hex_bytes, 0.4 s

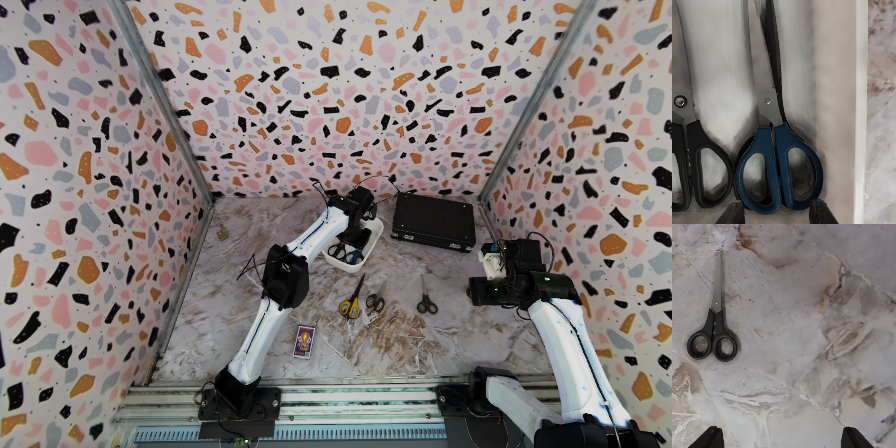R 387 694 357, 0 91 42, 100 0 1, 60. L 72 784 581, 20 95 22, 86 -6 -51, 31. Camera 880, 0 76 65, 100 0 0

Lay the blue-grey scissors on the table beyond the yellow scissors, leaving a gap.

80080080080080080057A7A68118F47D975F74CABA
